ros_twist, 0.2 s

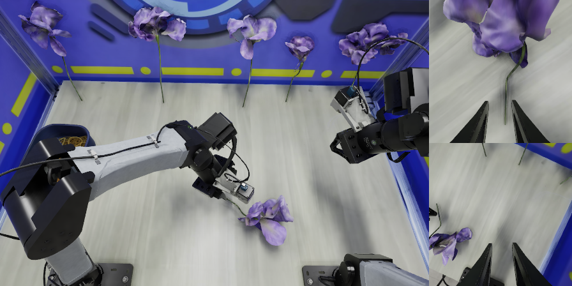R 275 -283 197, 38 17 -91, 42 -91 0, 33. L 208 -24 63, -19 -43 -88, -82 56 -10, 38. Camera -11 5 702, 50 1 -87, 1 -100 0

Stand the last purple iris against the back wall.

right_twist: {linear: {x: 0.000, y: 0.000, z: 0.000}, angular: {x: 0.00, y: 0.00, z: 0.00}}
right_gripper: {position: 0.034}
left_twist: {linear: {x: -0.006, y: 0.003, z: -0.044}, angular: {x: 0.07, y: 0.07, z: 0.00}}
left_gripper: {position: 0.038}
